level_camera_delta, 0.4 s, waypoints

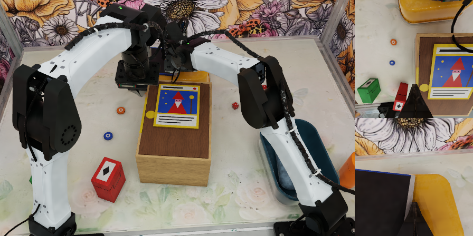R 12 732 807, 1 70 72, 100 0 -1, 0. L -94 632 578, 1 99 14, 100 0 -7, 0. Camera 813, 0 79 61, 100 0 0

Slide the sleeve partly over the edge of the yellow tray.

R494502500501501500500 L500499500500500500500
